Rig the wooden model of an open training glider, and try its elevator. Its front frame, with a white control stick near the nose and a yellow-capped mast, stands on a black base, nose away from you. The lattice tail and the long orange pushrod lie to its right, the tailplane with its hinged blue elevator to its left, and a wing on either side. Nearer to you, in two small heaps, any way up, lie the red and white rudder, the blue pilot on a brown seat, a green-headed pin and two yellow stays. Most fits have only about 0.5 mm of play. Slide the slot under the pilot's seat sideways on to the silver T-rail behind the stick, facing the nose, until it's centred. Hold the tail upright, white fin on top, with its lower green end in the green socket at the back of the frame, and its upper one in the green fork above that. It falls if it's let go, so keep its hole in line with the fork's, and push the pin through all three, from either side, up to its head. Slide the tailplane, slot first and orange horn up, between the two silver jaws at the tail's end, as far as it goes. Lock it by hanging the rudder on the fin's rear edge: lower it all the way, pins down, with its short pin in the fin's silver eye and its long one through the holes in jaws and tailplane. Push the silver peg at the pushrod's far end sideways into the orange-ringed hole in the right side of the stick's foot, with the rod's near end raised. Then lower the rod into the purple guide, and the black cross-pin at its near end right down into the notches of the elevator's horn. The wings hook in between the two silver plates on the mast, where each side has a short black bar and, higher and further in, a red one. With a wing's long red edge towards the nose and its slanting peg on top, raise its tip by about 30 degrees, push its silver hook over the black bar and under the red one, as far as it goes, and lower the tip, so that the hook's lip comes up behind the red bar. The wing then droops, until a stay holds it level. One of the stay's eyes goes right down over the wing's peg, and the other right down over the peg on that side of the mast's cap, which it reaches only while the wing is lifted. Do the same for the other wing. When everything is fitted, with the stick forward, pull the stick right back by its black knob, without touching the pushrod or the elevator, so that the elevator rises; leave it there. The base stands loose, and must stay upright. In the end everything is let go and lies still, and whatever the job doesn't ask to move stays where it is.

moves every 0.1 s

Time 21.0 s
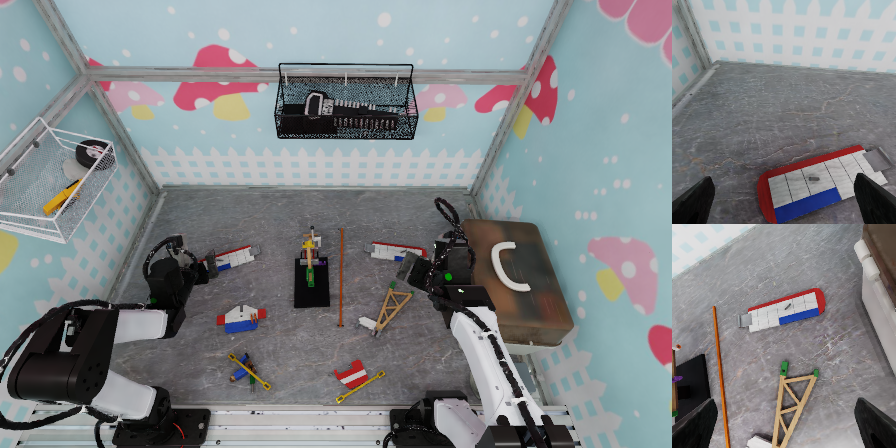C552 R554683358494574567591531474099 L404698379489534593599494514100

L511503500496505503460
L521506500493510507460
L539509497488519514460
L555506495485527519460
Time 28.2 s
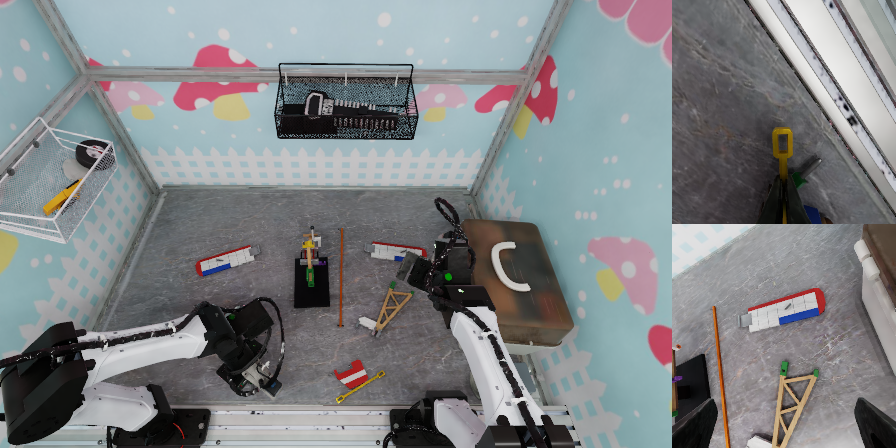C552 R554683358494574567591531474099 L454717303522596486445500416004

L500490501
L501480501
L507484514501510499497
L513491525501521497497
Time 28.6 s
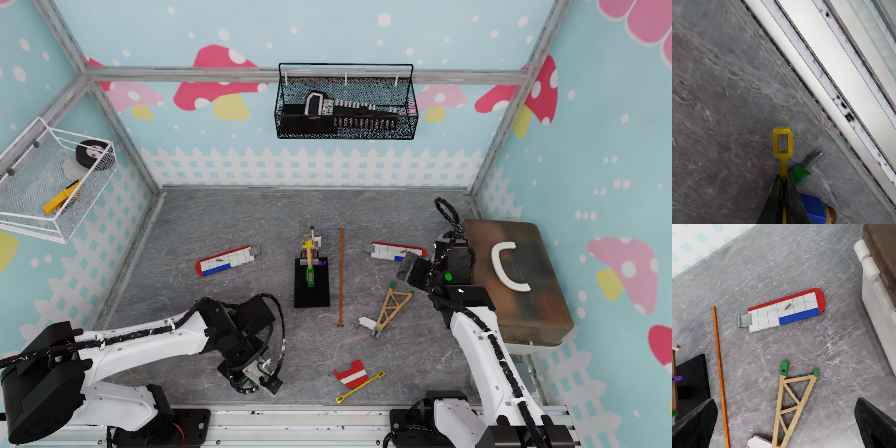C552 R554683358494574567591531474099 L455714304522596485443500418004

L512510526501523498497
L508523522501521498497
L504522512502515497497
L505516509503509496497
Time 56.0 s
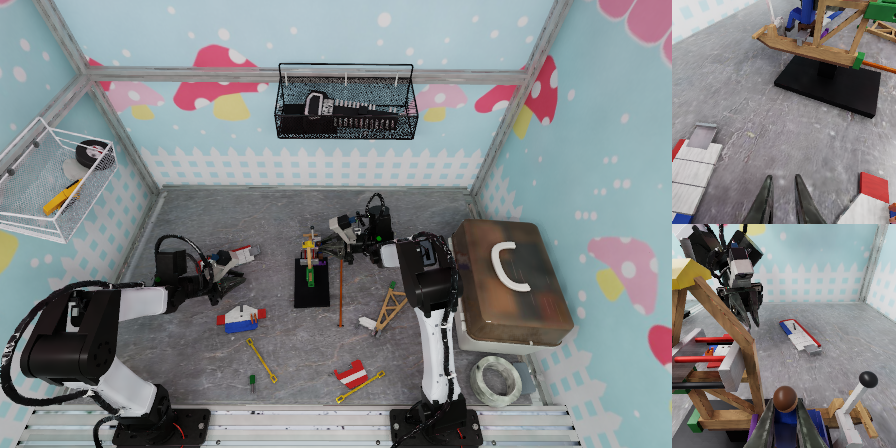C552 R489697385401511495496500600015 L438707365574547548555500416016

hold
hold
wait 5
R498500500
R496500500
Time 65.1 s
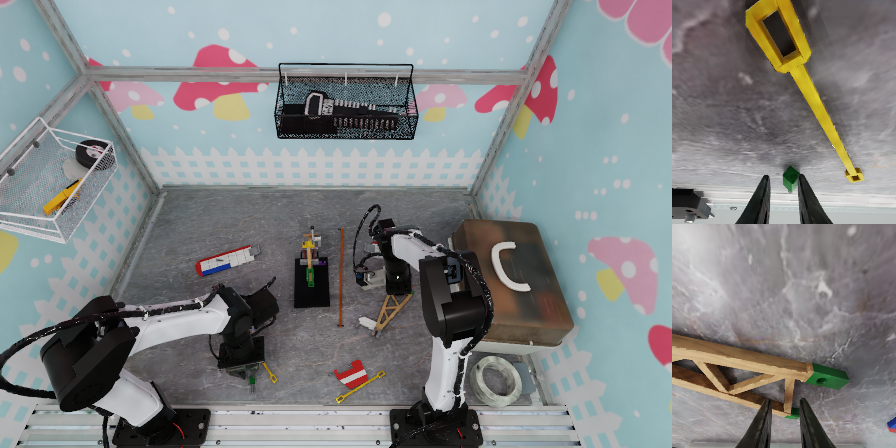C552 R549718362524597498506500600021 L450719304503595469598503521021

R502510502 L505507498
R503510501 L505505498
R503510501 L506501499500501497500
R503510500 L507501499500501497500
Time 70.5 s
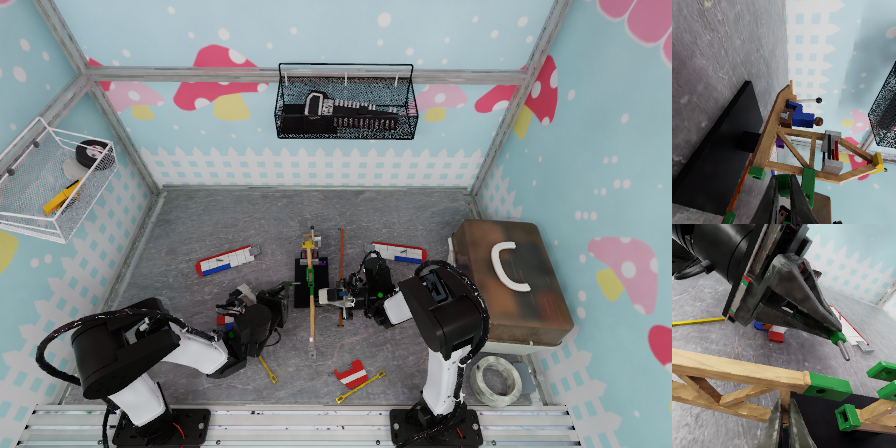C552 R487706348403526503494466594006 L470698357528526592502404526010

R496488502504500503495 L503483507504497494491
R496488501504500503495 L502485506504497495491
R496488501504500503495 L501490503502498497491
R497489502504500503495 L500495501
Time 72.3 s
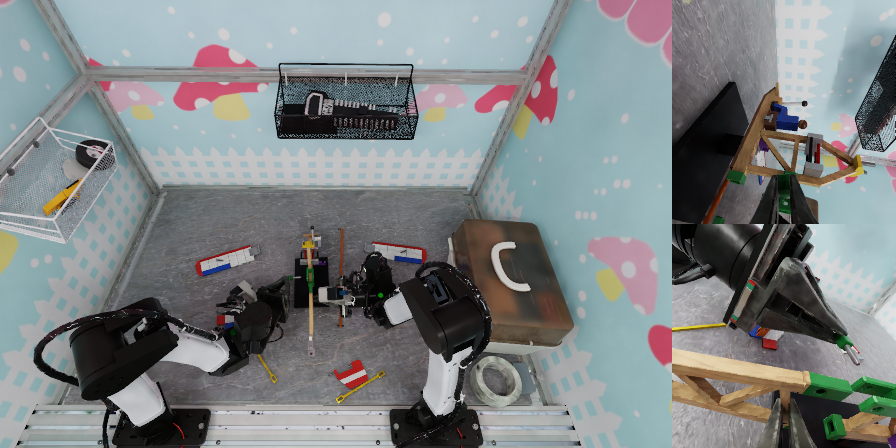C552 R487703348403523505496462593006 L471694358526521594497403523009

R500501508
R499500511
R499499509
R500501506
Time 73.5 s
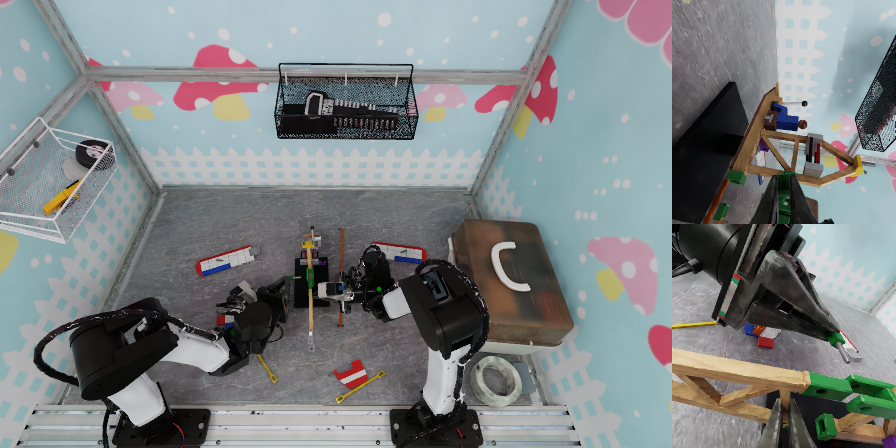C552 R486703351403524503494463593006 L471694358526521594497403523009

hold
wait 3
R500501501
R500501503
R500500505
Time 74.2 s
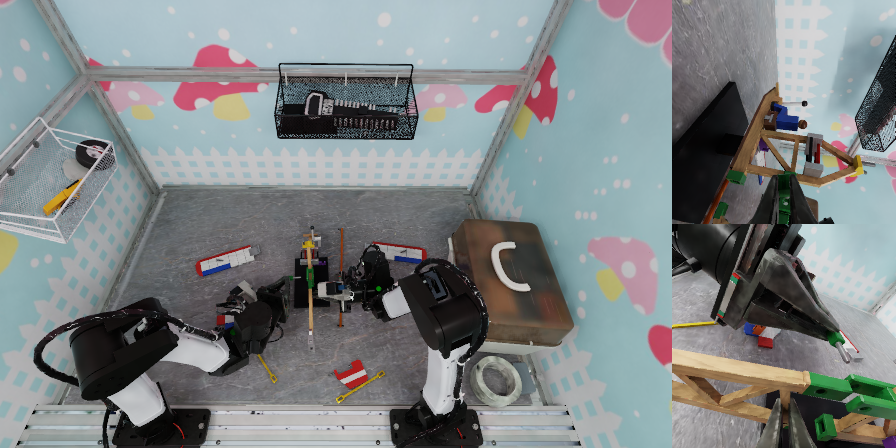C552 R486703351403524503494463593006 L471694358526521594497403523009

R500499505
R500499503
R500500502
R500500502
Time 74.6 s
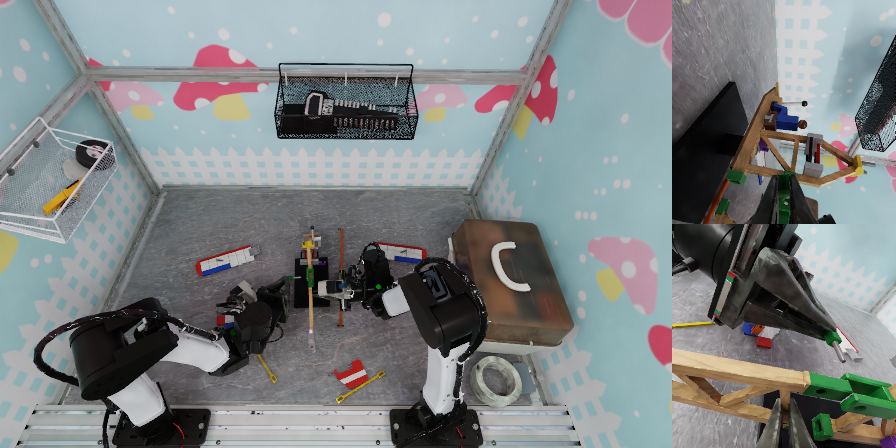C552 R486703352403523502493463593005 L471694358526521594497403523009

R500500502
R500500502
R500500502
R500500502
R500500502
R500500502
R500500502
R500500502
R500500502
R500500502
R500500502
R500500502
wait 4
R500500504500502500495
R500500506
R499500507
R500500503
R500501500
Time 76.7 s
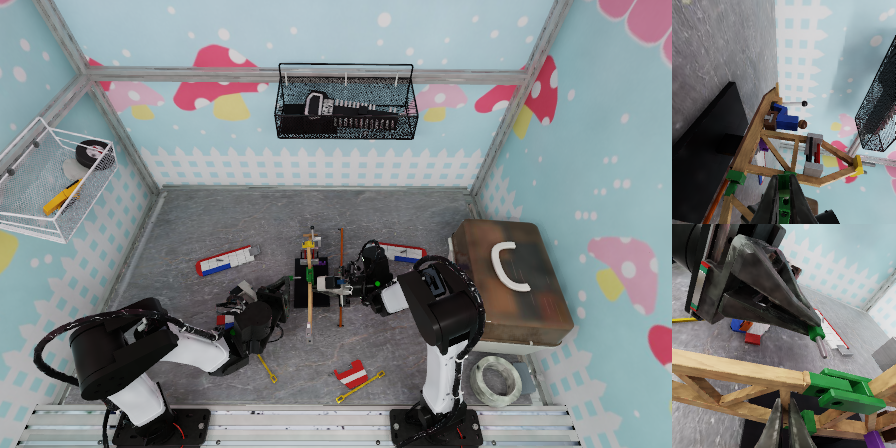C552 R486703356403524506496462592005 L471694358526521594497403523009

R500501500
hold
R500501496498498500495
R501501496
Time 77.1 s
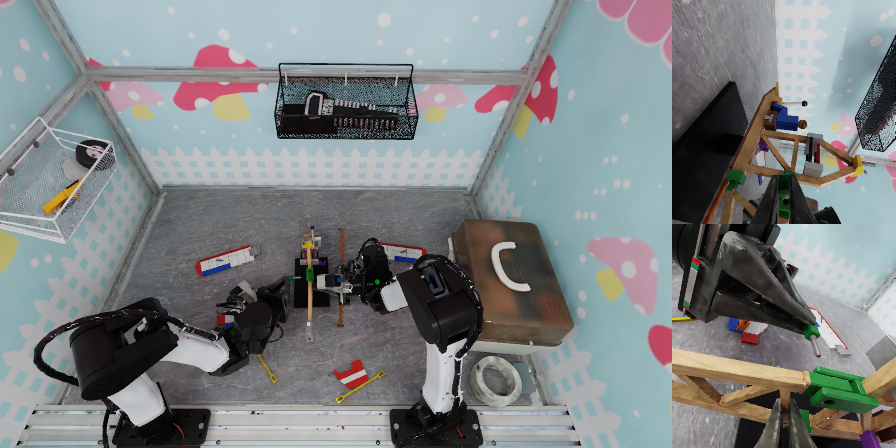C552 R486703357403524506496462592005 L471694358526521594497403523009

R501501495
R501501495
R500501495
R500501495
R501501495
R501501495
R501501495
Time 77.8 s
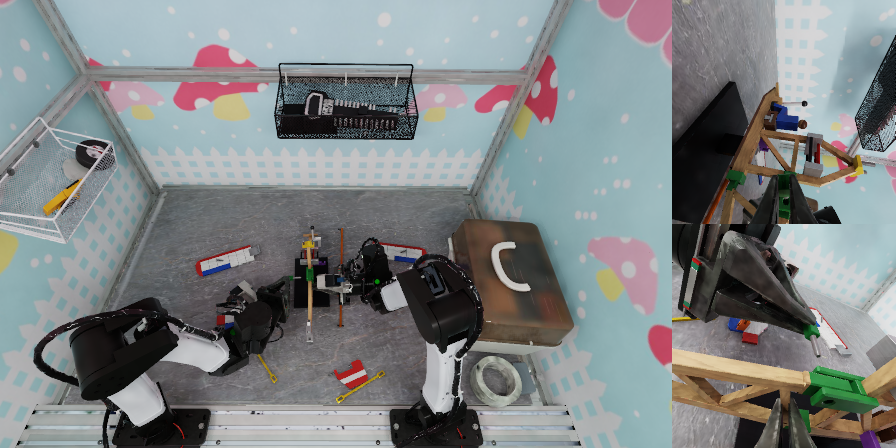C552 R486703357403524506496462592006 L471694358526521594497403523009

R500501495
R500500495
R501501496
R501501496
R500500496
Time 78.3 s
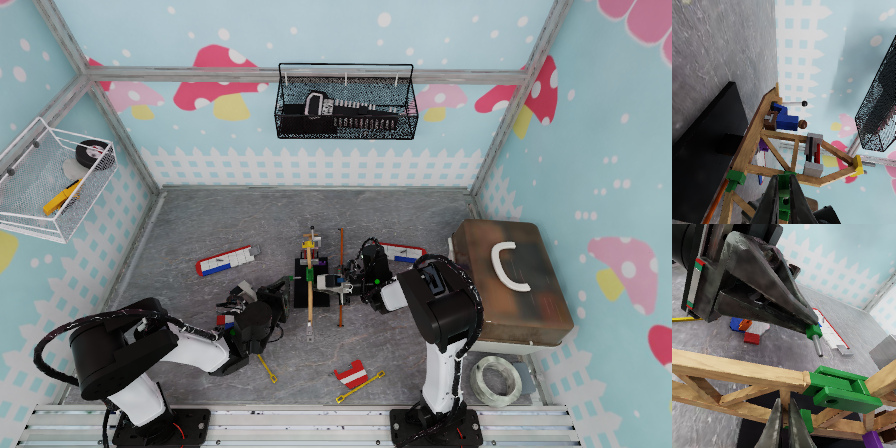C552 R486703356403524505495463593005 L471694358526521594497403523009

R500500497
R500498499
R500498499
R500498500
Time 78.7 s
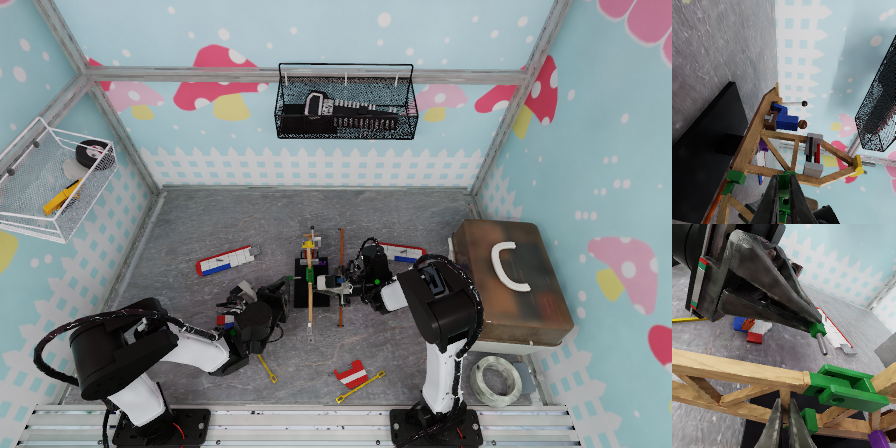C552 R486704356403525504495464593005 L471694358526521594497403523009

R500498500
R500498500
R500498500
R499498501
R499498501
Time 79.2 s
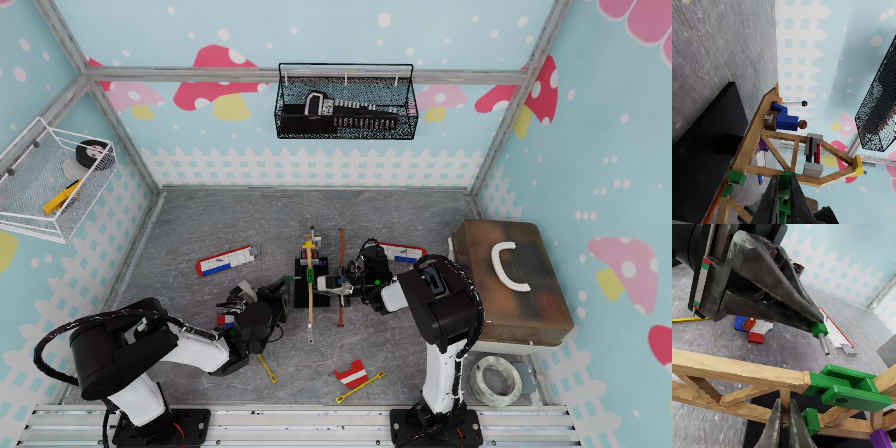C552 R486704356403525504495464593006 L471694358526521594497403523009

R499498501
R499497501
R499497501
R499497502
R499497502
R499497503
R499497504
R499497505
R499497507
R499497508
R499497509
R499498509
R499499507
R499500506
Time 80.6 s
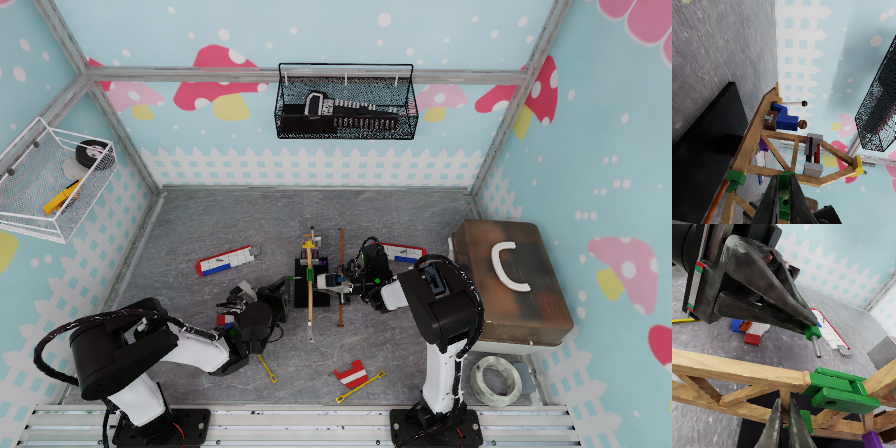C552 R486703357403524505495463593006 L471694358526521594497403523009

R499501505
R499501505
R500501504
R500501504
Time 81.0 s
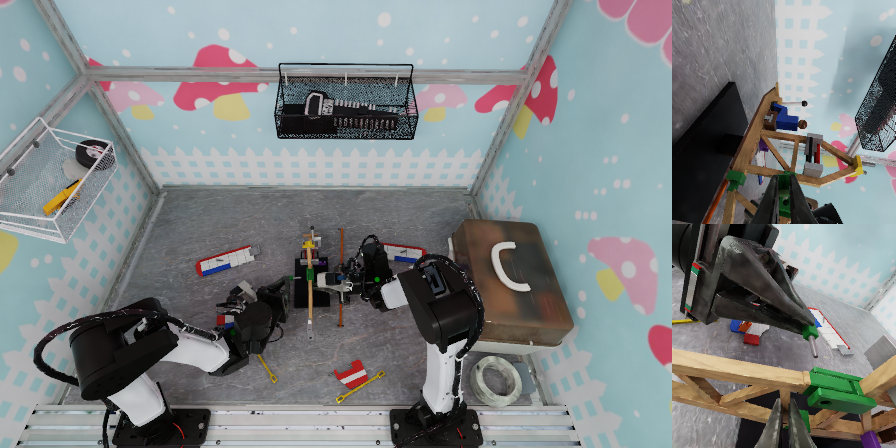C552 R486703357403524504495464593006 L471694358526521594497403523009

R500501503
R500501502
hold
hold
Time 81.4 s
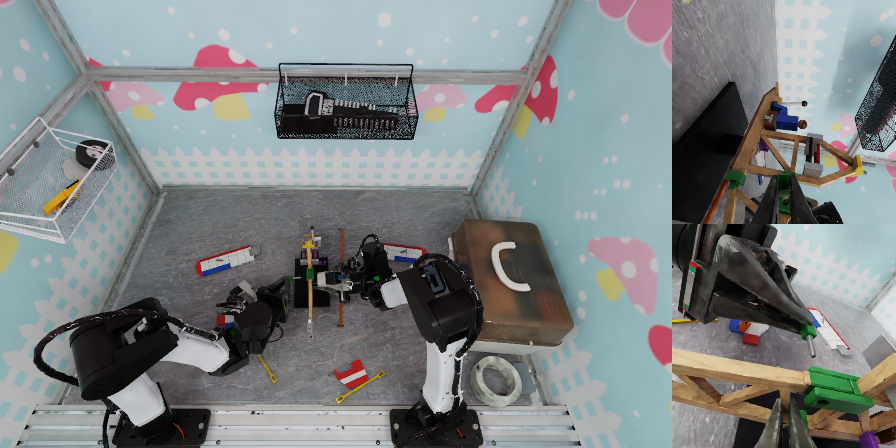C552 R486703358403524504495464593006 L471694358526521594497403523009

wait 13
L503500500
L506499500501501500492
L509500500
L510501499
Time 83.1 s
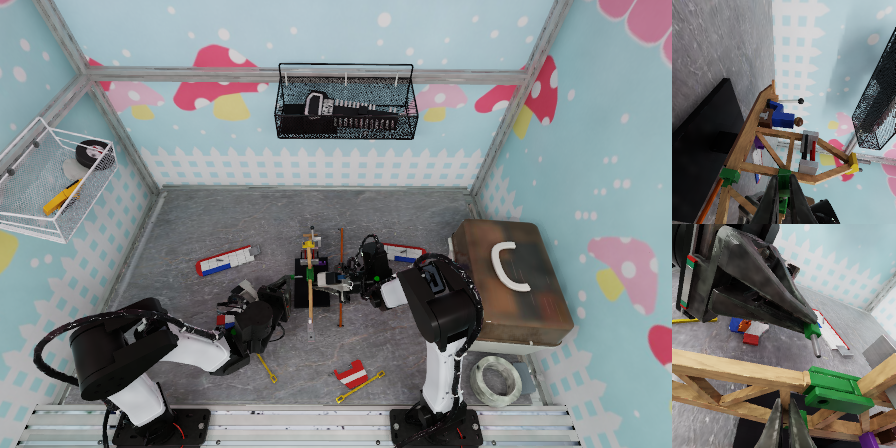C552 R486703358403524504495464593006 L472693358527520594495403522009

L508504499
L504507500
L501509500
L500509500
L500509500
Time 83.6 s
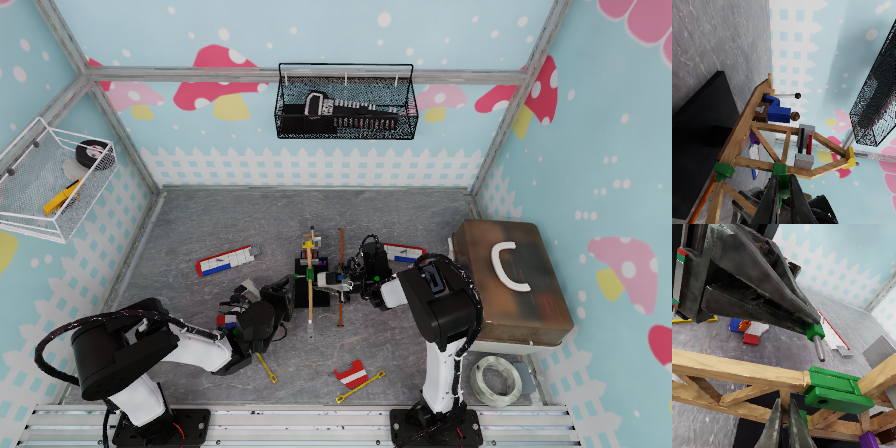C552 R486703358403524504495464593006 L474692358528519594495402521009

L500509500
L500507500
L500503500
hold
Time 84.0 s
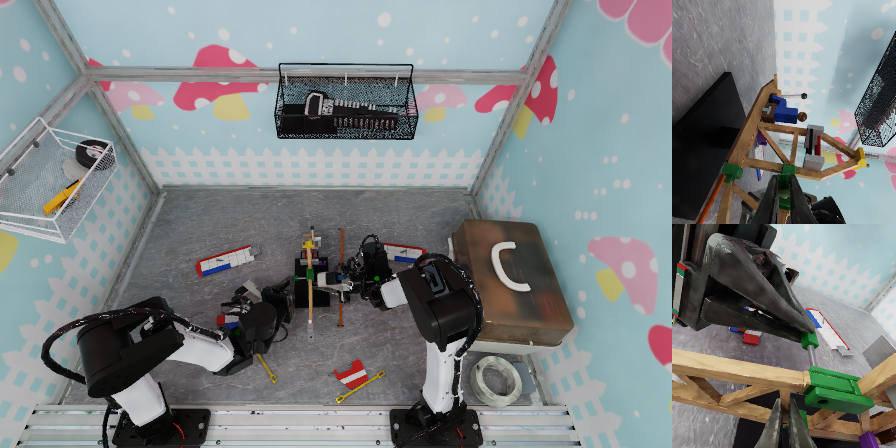C552 R486703358403524504495464593006 L474694358528521594497403522009

hold
hold
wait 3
L501500500
L502500501
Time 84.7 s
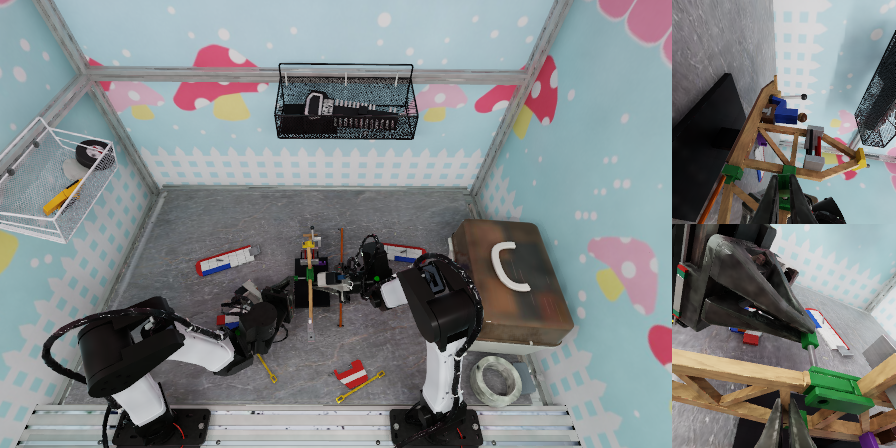C552 R486703358403524504495463593006 L474694358527520594497403522009

L503500501
L504500501
L503501500
hold
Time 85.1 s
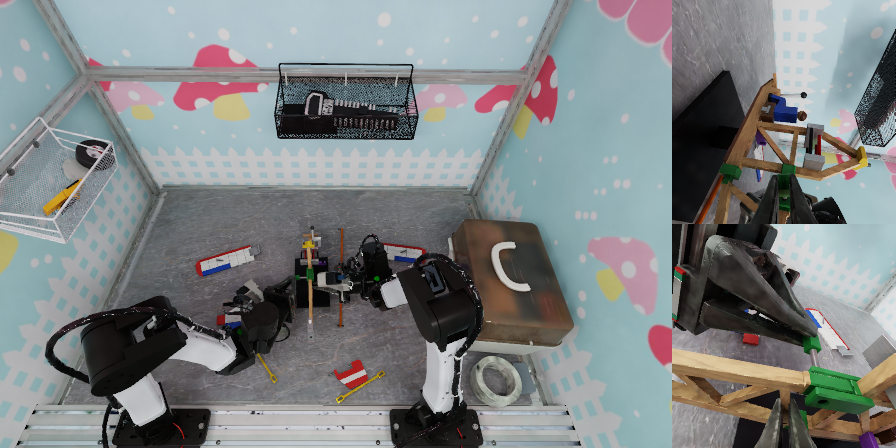C552 R486703358403524504495463593006 L475694358527520594497402522009

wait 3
L501501500
L503501500
L504500500
L505500500
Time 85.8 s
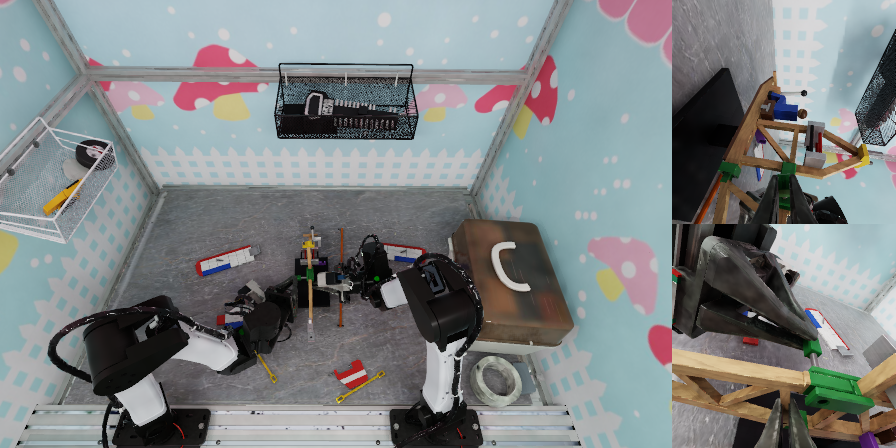C552 R486703358403524504495463593006 L476694358528520594497402522009

L504501500
L505501501
L507501501
L508501501
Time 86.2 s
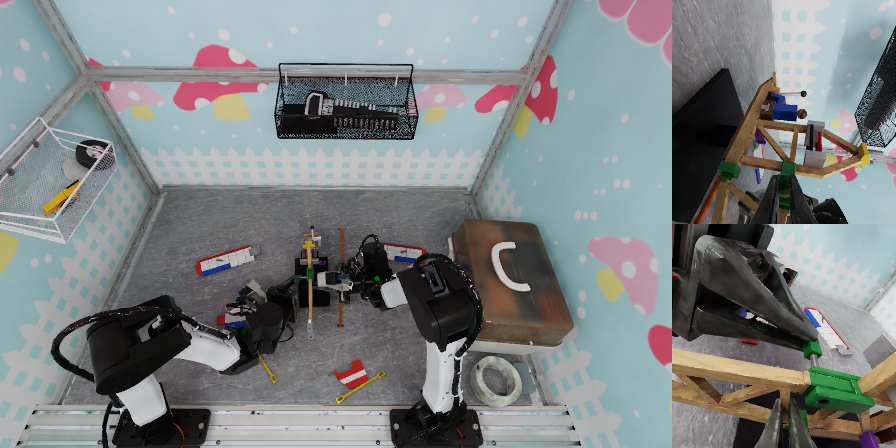C552 R486703358403524504495463593006 L476694359526520595497402521009

L509501500
L509501500
L509501500
L509501499
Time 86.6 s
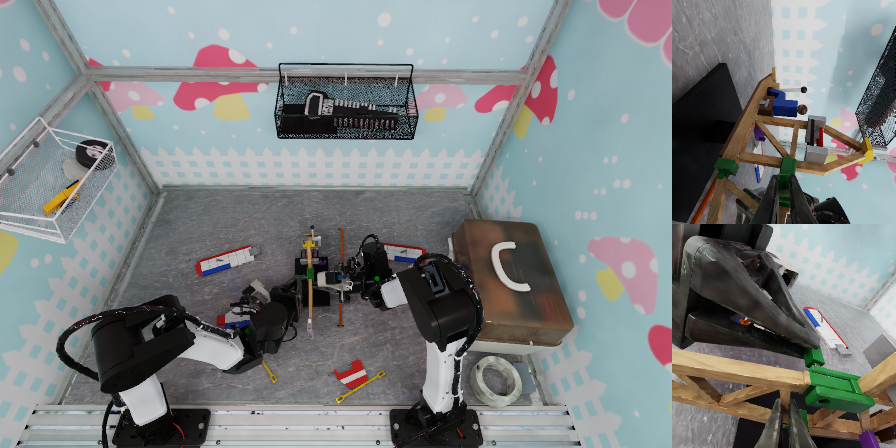C552 R486703358403524505495463593006 L478694359526520595497402521009

L507501499
L505501499
L504500500
L505500500
L505501500
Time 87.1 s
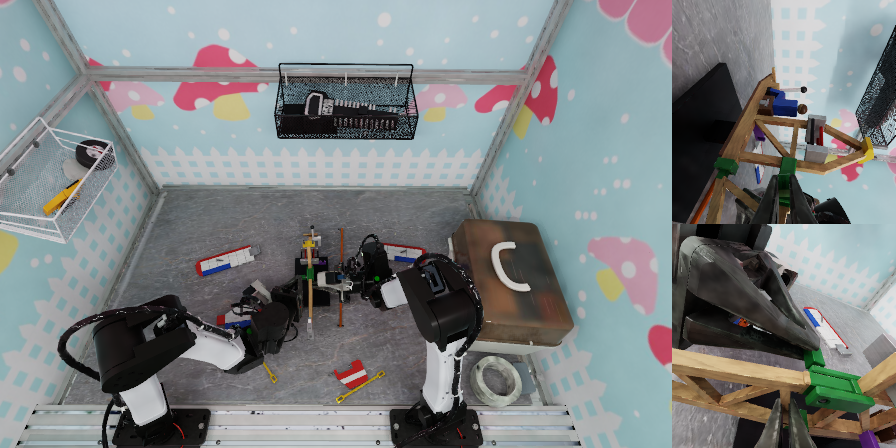C552 R486703358403524505495463593006 L479694359525520595498402521009

L504501500
L504501500
L503501499
L502501499
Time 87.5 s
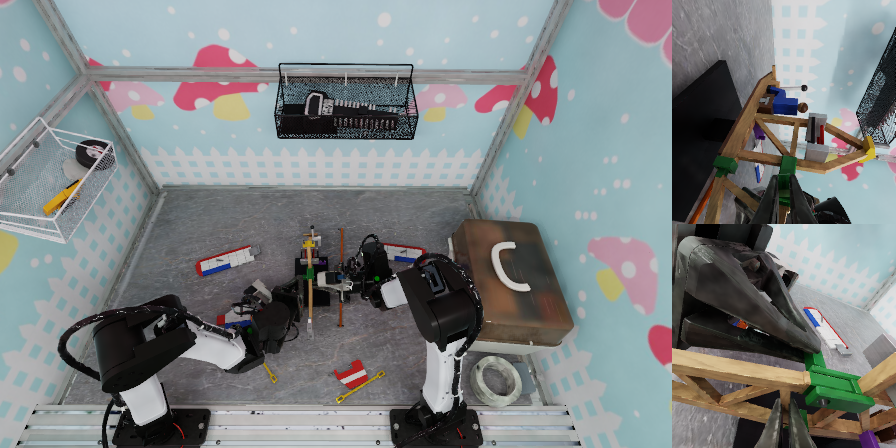C552 R486703358403524505495463593006 L479694359526520595497402521009

L502500499
hold
hold
hold
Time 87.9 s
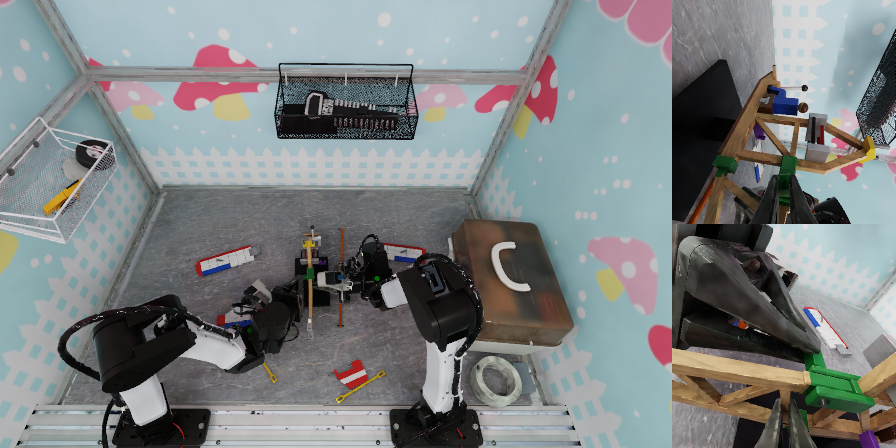C552 R486703358403524505495463593006 L479694359526520595497402522009

R499500500500499500514 L501500499500501500514
R500500500500499500511 L501500499500501500514
R500500500499499500508 L501500500500501500511
L497500501
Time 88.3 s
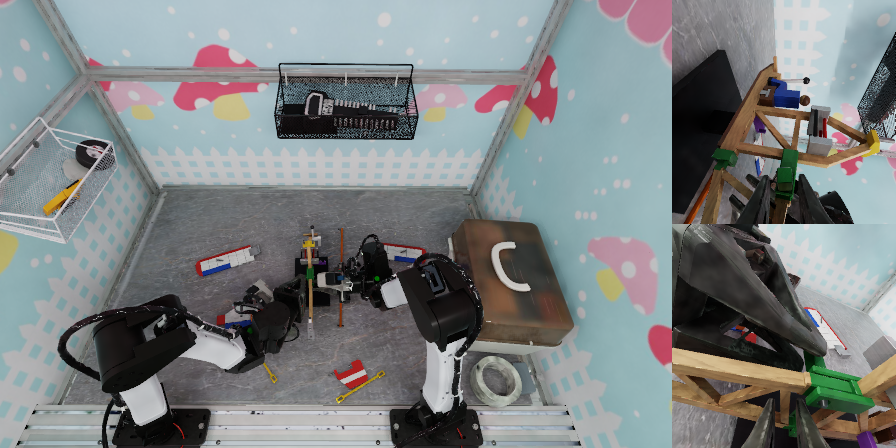C552 R486703358403524505495461592016 L481694358529521593497403522022

L495500501
L495500501
L496500501
R500502498 L496500501
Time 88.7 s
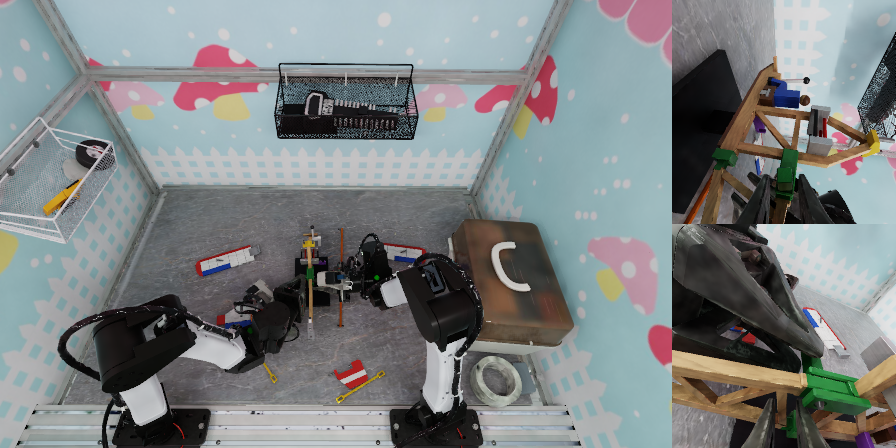C552 R486703358403524505495462592016 L481694358529521593497403522022

R500502498 L496500501
L497500501
L497500500
hold
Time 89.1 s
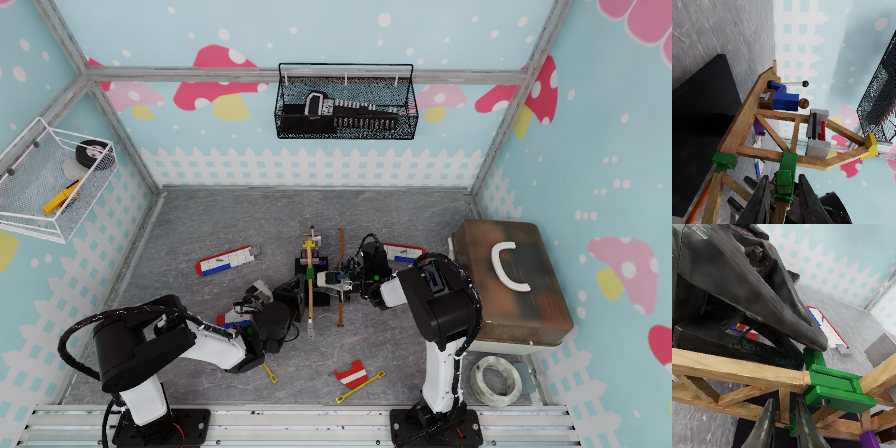C552 R486703358403524504495463593016 L480694359528520594497403522022

hold
hold
hold
R511497500 L488500495
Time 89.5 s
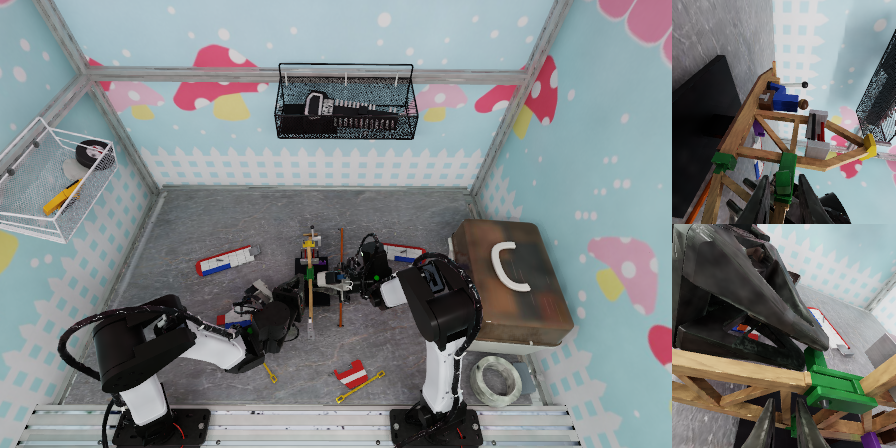C552 R486703358403524504494464593016 L480694359527520594497402522022

R523495500 L477499491
R532489501500501498540 L472503497500502513524
R535482500500501496540 L476504506500506525524
R527473497499501494533 L480510517499510537512
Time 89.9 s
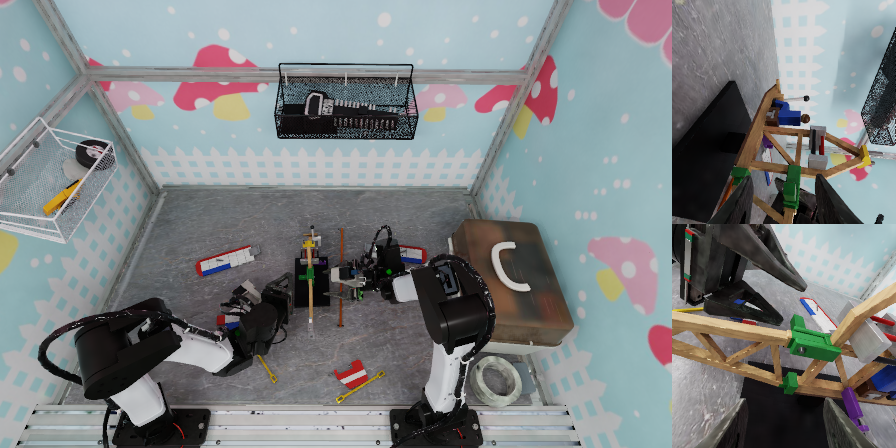C552 R496701361404527507497467594058 L471695359524523594509403522045

R521470496497500492513 L483520518497514546500
R517472489494500490507 L485524516495518550500
R517475484491500488500 L486523514494521551500
R516480473488501483500 L484521512493524551500
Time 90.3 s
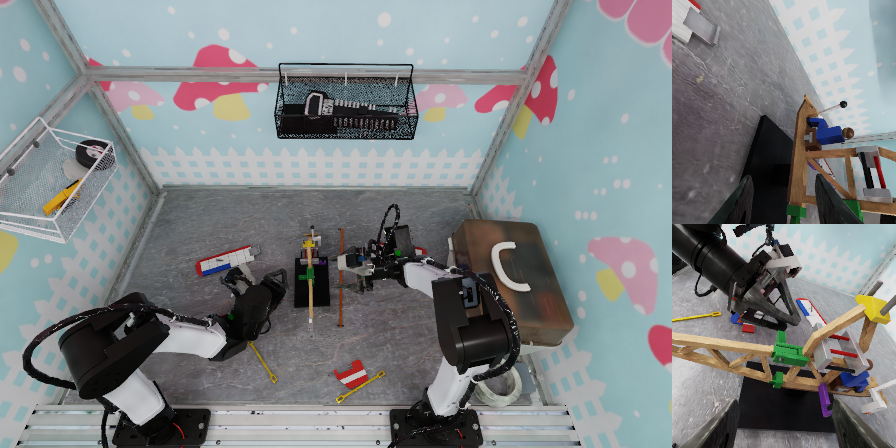C552 R501690361406534506495470595068 L464702365521539590553418522045

R515482466487501480500 L481521510491526550500
R513489450485500472500 L478521506490529549500
R512495438483498465500 L476522502488531547500
R514506425483496457500 L473520496487534545500
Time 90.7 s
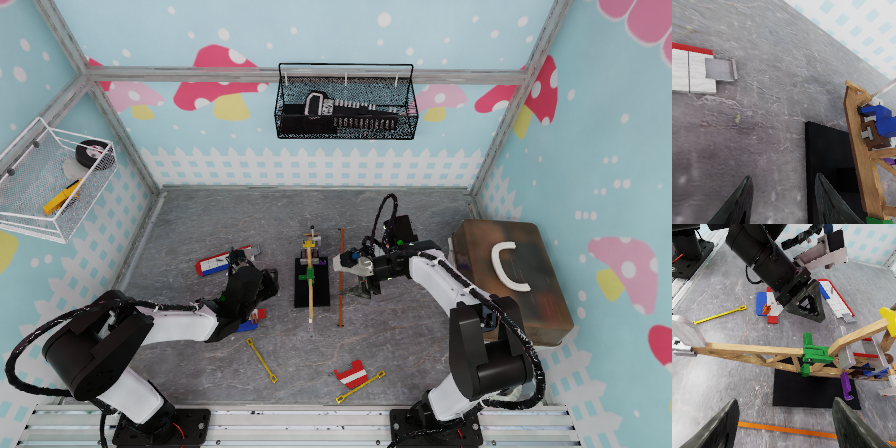C552 R503683349416555500490483598068 L454708369518556581588454513045

R520514419484495452500 L472519492486537543500
R532521421489496448500 L470515486485540539500
R541523427493497445500 L469513482484543536500
R549522439500497445500 L469510475483546531500
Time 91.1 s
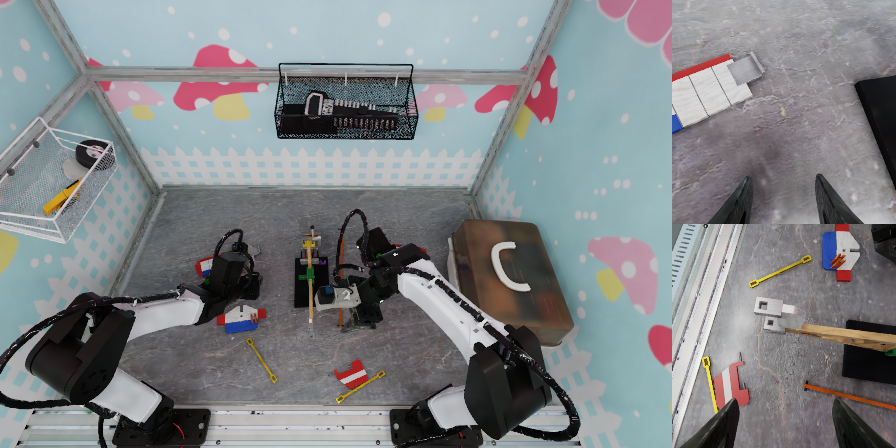C552 R506687326450586488476500597068 L442713368516574565599491486045

R553520448505497445500 L470507469483549528500
R549525461511495447500 L472504461483552521500
R542530470516493449500 L474501456484555516500
R530537480518493457500 L478498452486556509500
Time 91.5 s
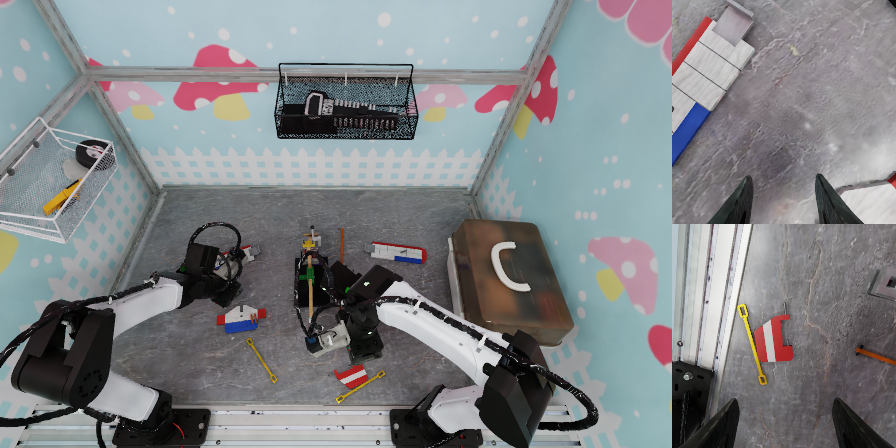C552 R513694312496600493466505594068 L429715360521587544584507446045

R522542487518494464500 L482495449488556503500
R516534495516497474500 L489495449493554495500
R510523501515498482500 L494494450497553489500
R508510505512499490500 L501493457501546485500
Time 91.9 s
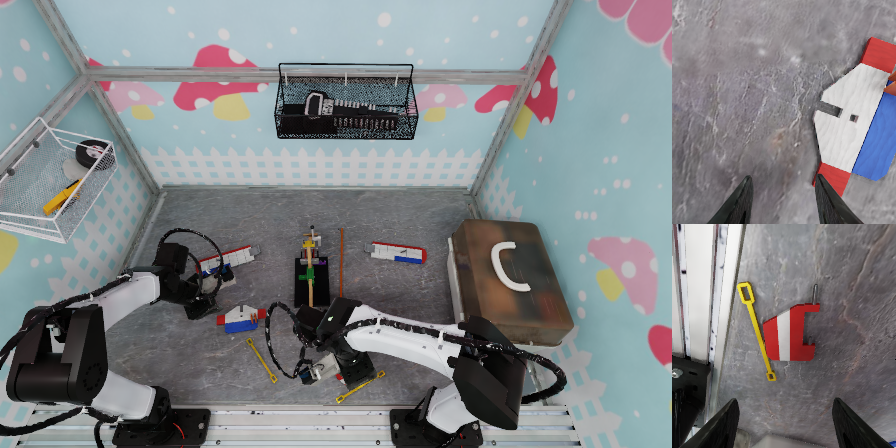C552 R515704308520598505461504592068 L419716349535591524551503414045

R509504505508499494500 L506492463503540483500
R511502504506499495500 L510492471503530484500
R512501502504499495500 L511493476502523485500
R512501501503498495500 L512492483501515488500
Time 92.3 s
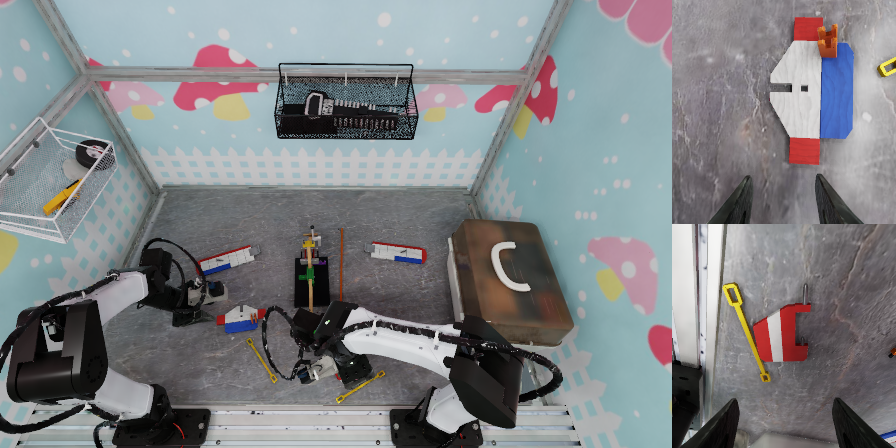C552 R515704309522597509463500593068 L418715344548586517525505403045

R511501500502498495500 L512493486499509490500
R509500499502498496500 L511493489497505491500
R507499499501498497500 L510494490496502492500
R505498499 L509494490496501492500
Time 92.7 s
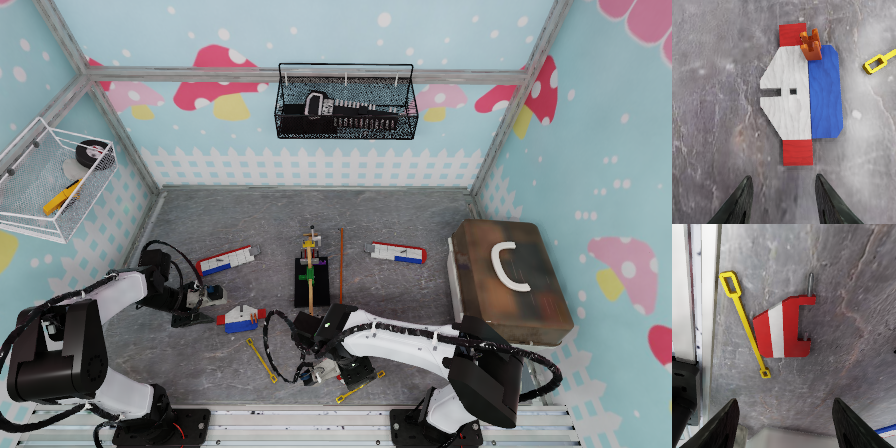C552 R517705309525596511461500592068 L419715343551585515519506402045

R504498499 L509494491496500492500
R502498499 L507495492496500493500
L505497495497500495500
L503498497498500498500
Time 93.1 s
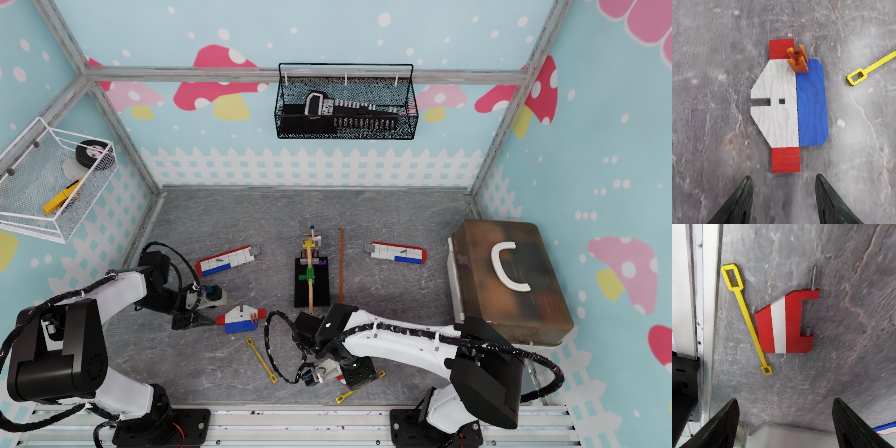C552 R517705309526596511461500592068 L421714341556582512519502402045

L501499499
hold
L500499502
L500499502
L499499502
L499499502
hold
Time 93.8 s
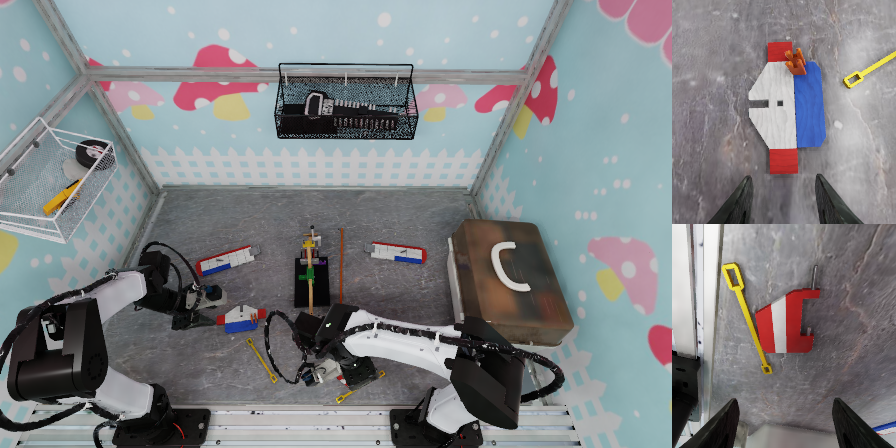C552 R517704309526596511461500592068 L421714341556582512519501402045

hold
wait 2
R499509502500500504500 L503508502
R498519503499499507500 L506516503500499500500
R498526505499499509500 L506520502
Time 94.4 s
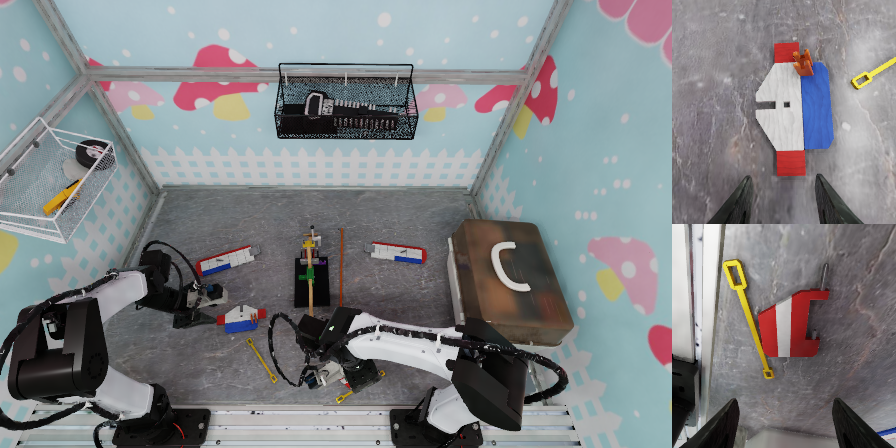C552 R519707308525596511460500591068 L421714342556582514520503402045

R495526507498500510500 L506521498
R491519507499500509500 L504516497
R489516506500500508500 L504513498
R490514505501500506500 L504513496
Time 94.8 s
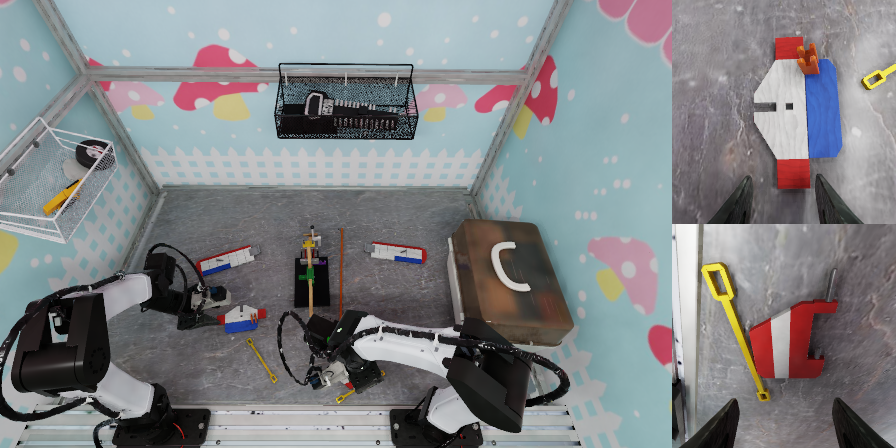C552 R519714309520598510459499591068 L423718343556582514520503402045

R493514504500501504500 L505514494
R495513504500501503500 L504512494
R495513503499502502500 L502510495
R497513502 L502508495
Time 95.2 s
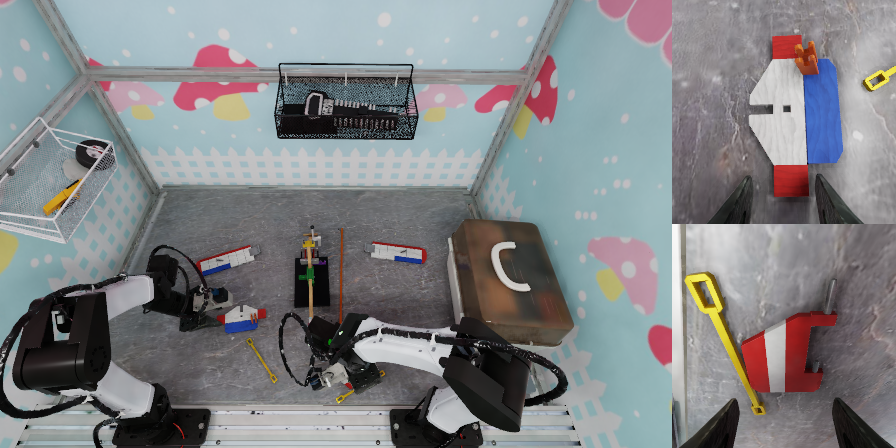C552 R519717310518598510459498591068 L423719342556582514520503402045

R498513502 L502508494497500500500
R499513502 L502508494497500500500
R499512501 L502508494497500500500
R498510501 L501506494
